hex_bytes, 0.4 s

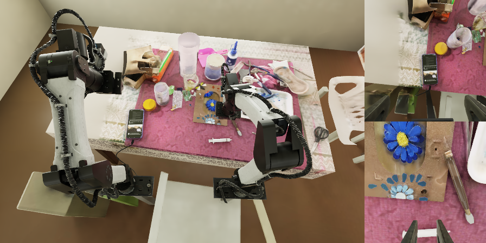R 185 767 418, -2 99 17, 100 4 -7, 23. L -255 528 404, 4 89 46, 100 -2 -3, 94. Camera 847, 0 89 46, 100 0 0

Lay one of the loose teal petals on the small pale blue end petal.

7DA7F89127FF78F812C07800800800800800800000
